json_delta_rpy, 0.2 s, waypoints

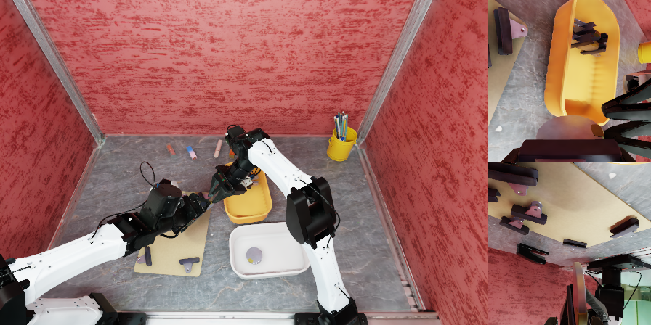R 325 26 169, -31 63 -71, -83 -55 -12, 19. L 288 68 161, 61 -47 -63, 23 -66 72, 59. Camera -128 -62 888, 63 0 -77, 0 -100 0

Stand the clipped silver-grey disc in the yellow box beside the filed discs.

{"right": {"position": {"x": -3.6, "y": 2.5, "z": -1.0}, "rotation": {"roll": -0.5, "pitch": 0.1, "yaw": 0.4}, "grip": 0.19}, "left": {"position": {"x": 2.4, "y": -4.0, "z": 4.9}, "rotation": {"roll": -1.0, "pitch": -0.5, "yaw": 0.3}, "grip": 0.19}}
